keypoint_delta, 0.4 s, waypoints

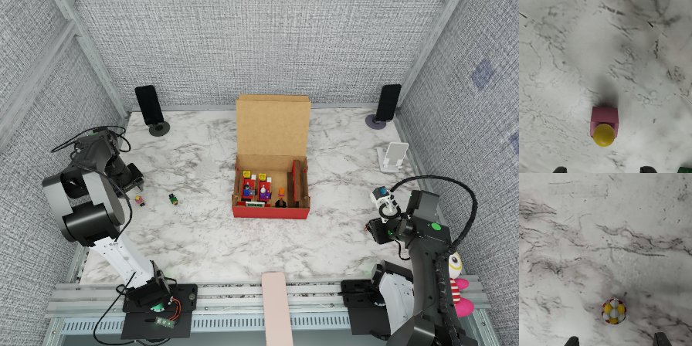R 345 786 330, -14 86 48, 96 0 28, 40. L -409 790 444, 0 100 0, 73 0 69, 42. Camera 856, 0 84 55, 100 0 0

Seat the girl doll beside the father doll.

R500500500496500499504500501 L499540501506500499494500499
